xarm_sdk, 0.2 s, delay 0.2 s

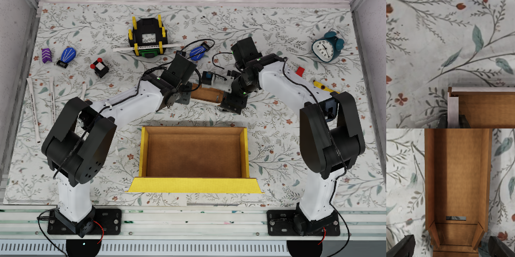R 372 -94 23, 6 36 -93, 98 -22 -2, 77. L 403 54 23, 47 -10 -88, -21 -98 0, 9. Camera -6 11 867, 31 -1 -95, 1 -100 1
right.set_servo_cartesian([372.5, -94.4, 23.4, -179.1, -21.4, 77.2])
right.set_gripper_position(720)
left.set_servo_cartesian([402.7, 54.4, 23.4, 179.9, -28.9, -12.0])
left.set_gripper_position(80)

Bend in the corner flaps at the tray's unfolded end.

right.set_servo_cartesian([374.0, -92.8, 22.3, -179.2, -22.0, 77.2])
right.set_gripper_position(725)
left.set_servo_cartesian([399.1, 58.3, 19.6, 181.0, -27.7, -12.6])
left.set_gripper_position(12)
